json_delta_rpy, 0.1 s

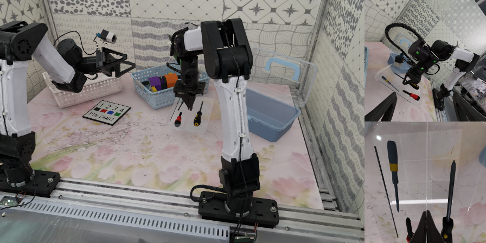R 353 -132 88, 7 -3 -100, -5 -100 3, 2. L 359 85 241, 9 -99 13, -74 2 67, 85. Camera -486 -237 638, 80 13 -59, 16 -99 0

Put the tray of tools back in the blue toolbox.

{"right": {"position": {"x": -0.9, "y": -8.2, "z": 9.2}, "rotation": {"roll": 0.1, "pitch": 0.1, "yaw": 3.7}, "grip": 0.00}}
